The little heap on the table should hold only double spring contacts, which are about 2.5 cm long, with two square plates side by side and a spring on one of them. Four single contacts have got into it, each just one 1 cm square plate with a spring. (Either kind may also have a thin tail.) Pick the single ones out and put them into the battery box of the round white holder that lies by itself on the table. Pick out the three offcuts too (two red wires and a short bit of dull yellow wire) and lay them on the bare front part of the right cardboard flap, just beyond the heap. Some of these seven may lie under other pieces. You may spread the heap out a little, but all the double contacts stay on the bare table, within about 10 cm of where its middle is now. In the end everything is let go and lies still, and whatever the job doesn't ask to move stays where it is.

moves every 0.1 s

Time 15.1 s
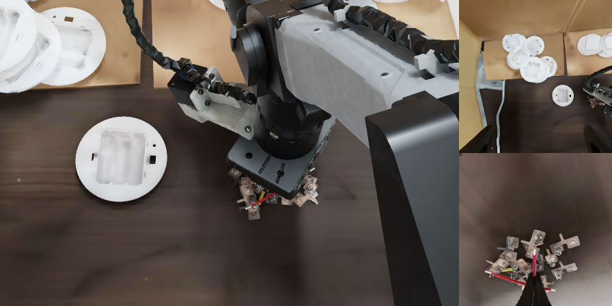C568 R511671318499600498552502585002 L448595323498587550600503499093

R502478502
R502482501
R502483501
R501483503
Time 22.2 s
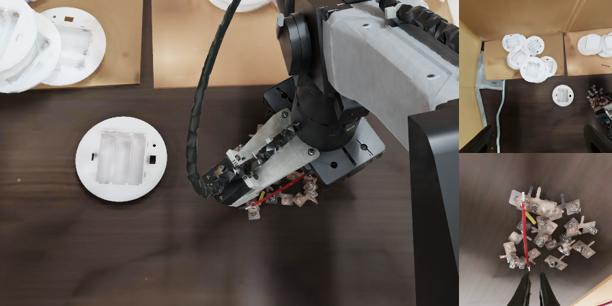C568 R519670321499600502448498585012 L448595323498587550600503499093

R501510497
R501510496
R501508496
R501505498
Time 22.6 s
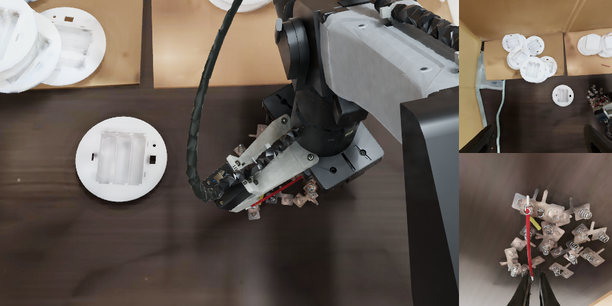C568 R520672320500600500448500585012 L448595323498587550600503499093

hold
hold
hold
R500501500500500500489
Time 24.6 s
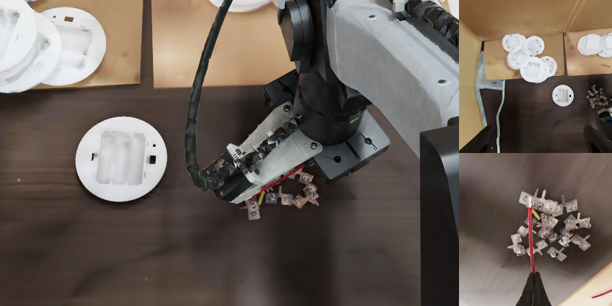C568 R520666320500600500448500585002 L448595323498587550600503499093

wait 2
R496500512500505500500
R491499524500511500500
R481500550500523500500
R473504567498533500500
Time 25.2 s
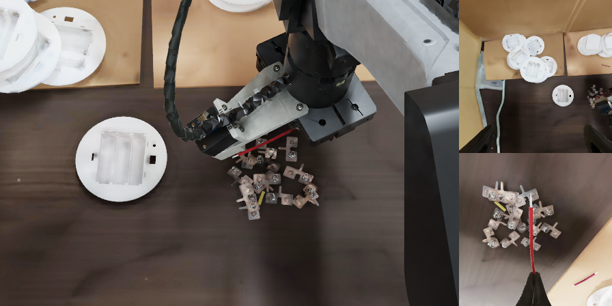C568 R516663331499600502458497591002 L448595323498587550600503499093

R471512570497537500500
R473517565496539500500
R483522536495530500500
R491526515494521499500
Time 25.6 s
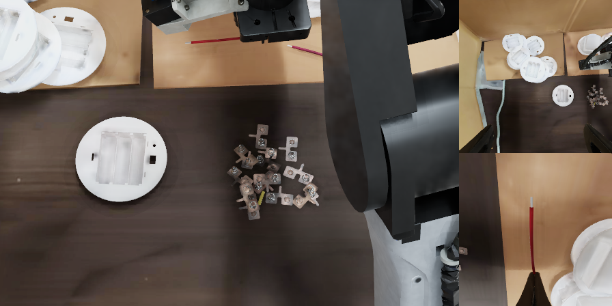C568 R508665353498600505487495599001 L448595323498587550600503499093

R497524496494512499500
R498521496496507499500
R498517498497504499514
R498516498498502499508
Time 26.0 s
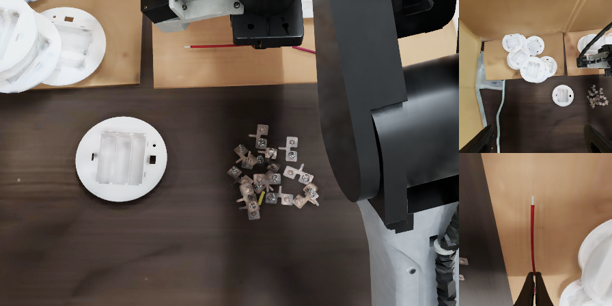C568 R507668353499600502497498600004 L448595323498587550600503499093

R498516499498501499505
R498515499
R498516499
R498515499
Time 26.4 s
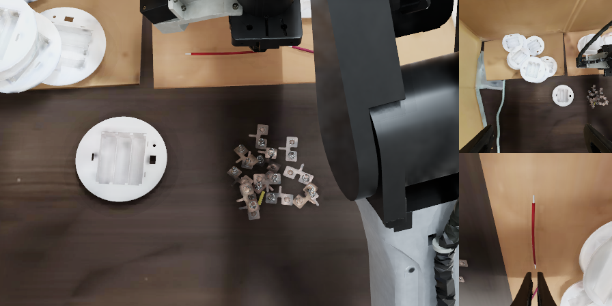C568 R507669352499600501497499600008 L448595323498587550600503499093

R499513499
R500508499
R501504499
R501502499
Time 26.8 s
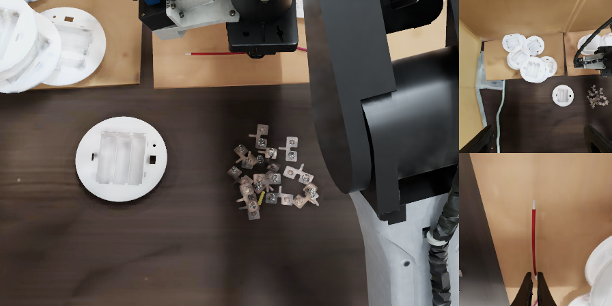C568 R507672352500600500498500600008 L448595323498587550600503499093

hold
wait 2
R501494499
R501487500
R501481500
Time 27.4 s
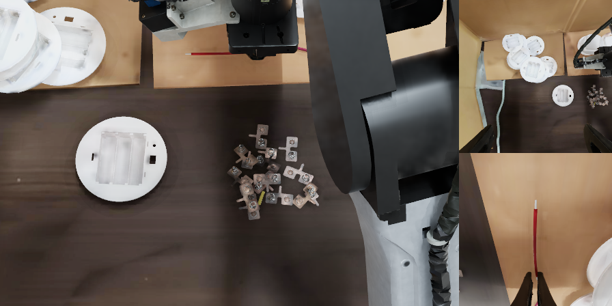C568 R507672352500600499498501600008 L448595323498587550600503499093

R500475500
R501477489501501500492
R503482475501503501492
R506486448501507501500
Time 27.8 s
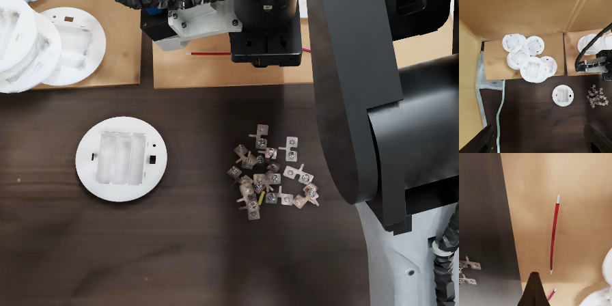C568 R508671345501600495499505600000 L448595323498587550600503499093

R506486434503509501500
R503485444506509502500
R500486462508508502500
R497489488508507503500
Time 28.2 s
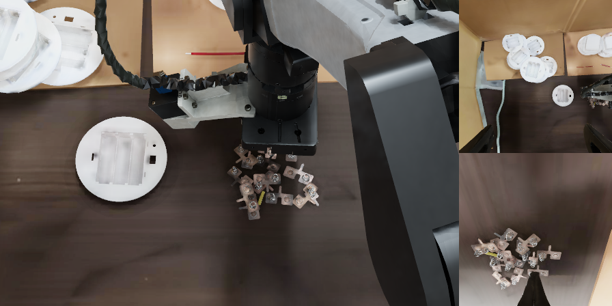C568 R511669324502600495506505600000 L448595323498587550600503499093

R497492500506505502500
R497492507505503502500
R497492506505501502500
R498492505504500502500
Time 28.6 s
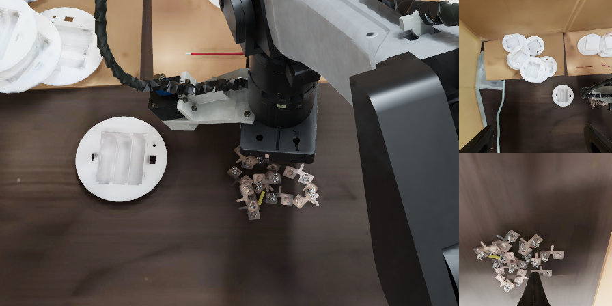C568 R511669324501600497510503599000 L448595323498587550600503499093

R498492504503500501500
R498492503503500501500
R499493503
R499495502
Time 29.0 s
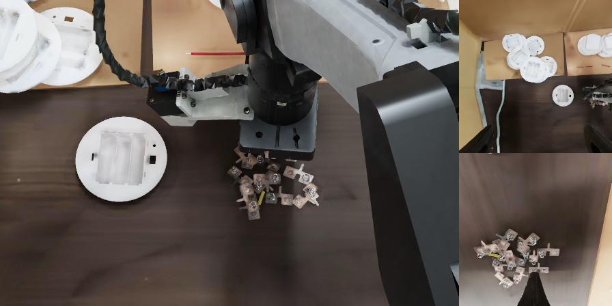C568 R510667324500600499510501600000 L448595323498587550600503499093

R500498501
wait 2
R500506501
R500512502
R500517502
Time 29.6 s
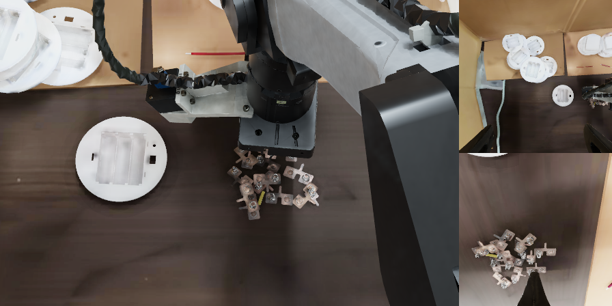C568 R510667326500600501510499600000 L448595323498587550600503499093

R501522500
R502525498
R502526497
R502520499
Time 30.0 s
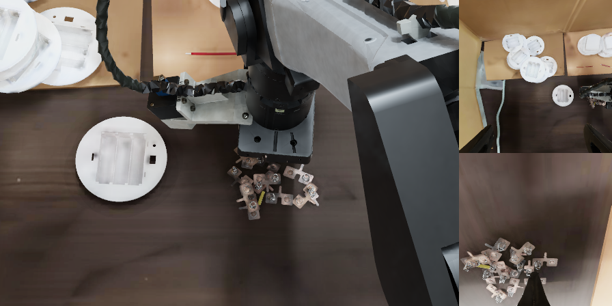C568 R510671326500600502510499600000 L448595323498587550600503499093

R502515500
R502511505
R502510509
R501509514
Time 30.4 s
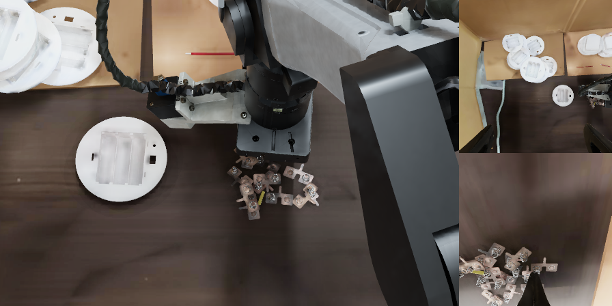C568 R509672327499600502510498600000 L448595323498587550600503499093

R501508517
R503509513
R505509508497500499500
R505500502496500499500
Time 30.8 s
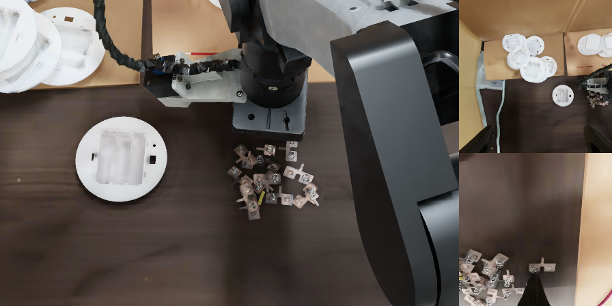C568 R509672332499600503510497599000 L448595323498587550600503499093

R504491499496499499500
R504482498496499499500
R504476498496499499500
R497482489497512500500
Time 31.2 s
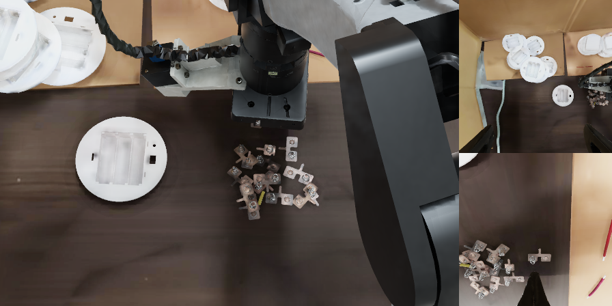C568 R509668333500600501510499599000 L448595323498587550600503499093

R489490481498525500500
R482499474498535500500
R478506470496541500500
R486507478497532500500
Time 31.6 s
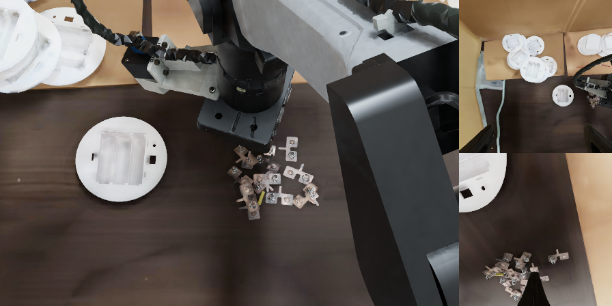C568 R504666327500600501533499594000 L448595323498587550600503499093

R495504490498522500500
R500501497500513500500
R500500499500507500500
R501500499500504500500
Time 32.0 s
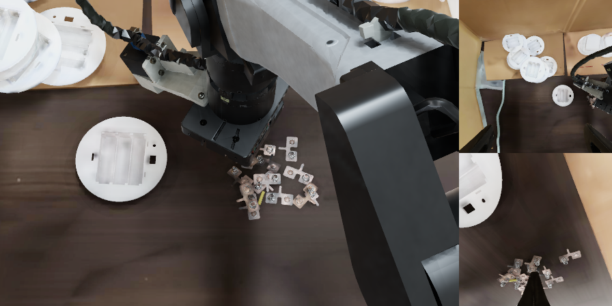C568 R502667324501600500549500587000 L448595323498587550600503499093

hold
hold
hold
hold
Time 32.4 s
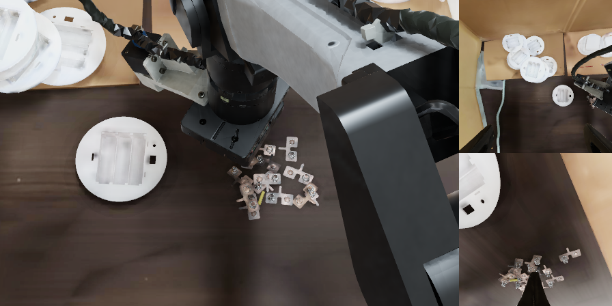C568 R502666324500600500551500586000 L448595323498587550600503499093

hold
hold
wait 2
R499506501
R499512502
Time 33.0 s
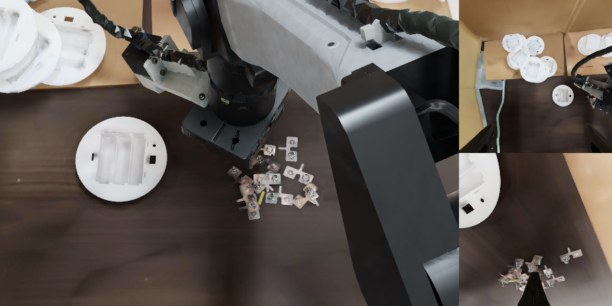C568 R502667324501600500551500586000 L448595323498587550600503499093

R499517502
R499520502
R499522502
R500523501
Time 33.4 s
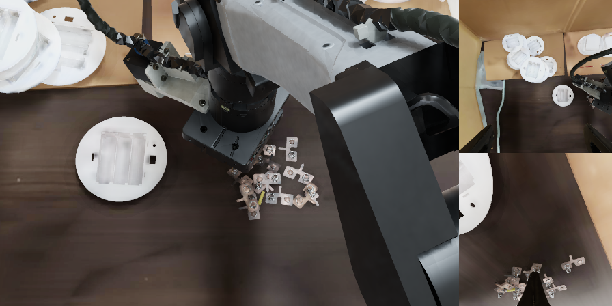C568 R502670324500600501551499586000 L448595323498587550600503499093

R499518501
R498513502
R493510505
R488510507
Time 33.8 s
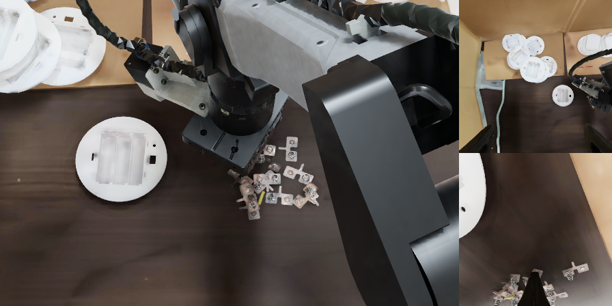C568 R501672325500600501551499586000 L448595323498587550600503499093

R484509511
R481509511
R484509508
R488508505497500499500
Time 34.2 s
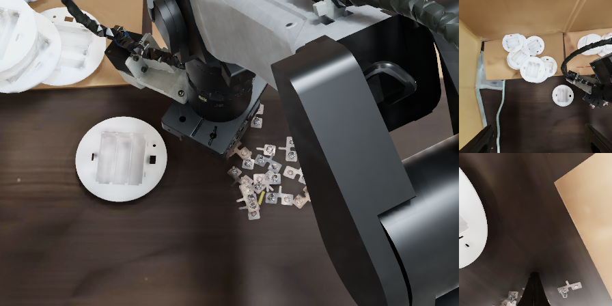C568 R497673328499600502550499586000 L448595323498587550600503499093

R493498502497501499500
R496488501
R497480499
R497474498
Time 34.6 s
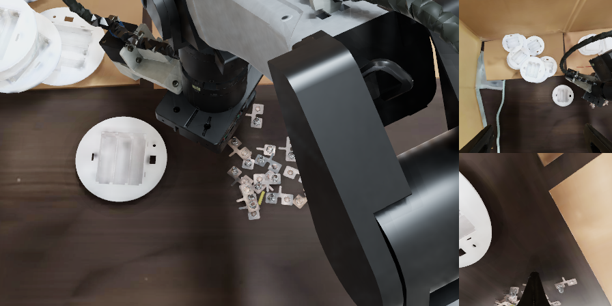C568 R496671329500600501551499586000 L448595323498587550600503499093

R503480487498510500500
R508487477499520500500
R513497467499528500500
R515504464498532500500
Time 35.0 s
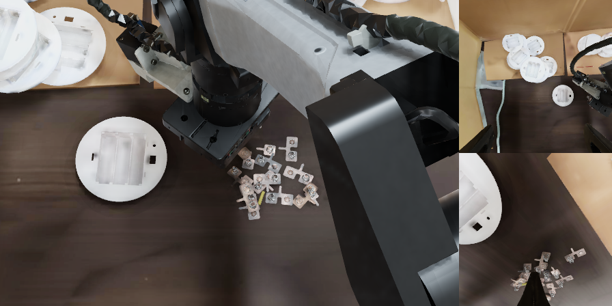C568 R500666322501600500565500576000 L448595323498587550600503499093

R508504479499524500500
R500502494500515500500
R496500504502507501500
R496500503501504501500
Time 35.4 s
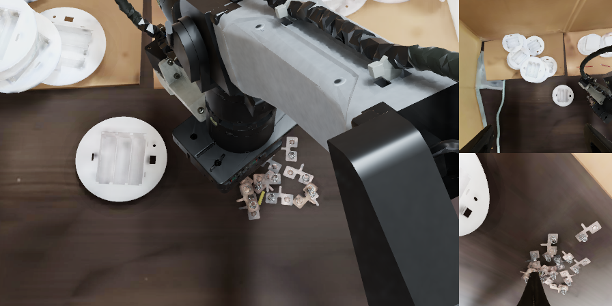C568 R502667317501600499576500564000 L448595323498587550600503499093

R496500503
R496500502
R497500502
R497500502
